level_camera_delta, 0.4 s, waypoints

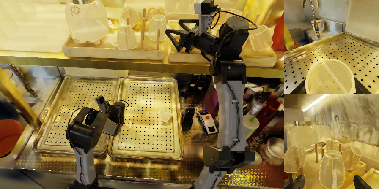R 114 299 568, -77 -12 63, 63 1 78, 78. L -252 793 609, -78 15 61, 63 7 78, 62. Camera 940, 0 74 67, 100 -1 0

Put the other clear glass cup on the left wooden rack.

R577527367488542490501 L560404393505565495493
